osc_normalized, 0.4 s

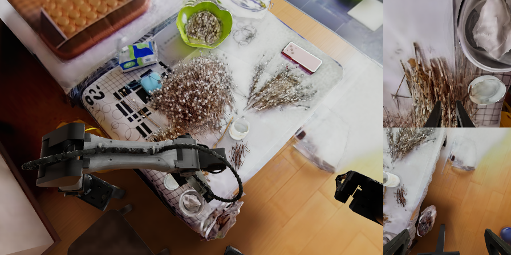R 280 -361 311, 47 -2 -88, -3 -100 1, 93. L 191 4 51, 1 -1 -100, -89 45 -1, 20. Camera 95 -54 786, 31 15 -94, 43 -90 0

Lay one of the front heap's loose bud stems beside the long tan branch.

[0.000, 0.000, 0.000, 0.000, 0.000, 0.000, -1.00, -0.009, 0.013, -0.050, 0.026, 0.028, 0.000, 0.60]
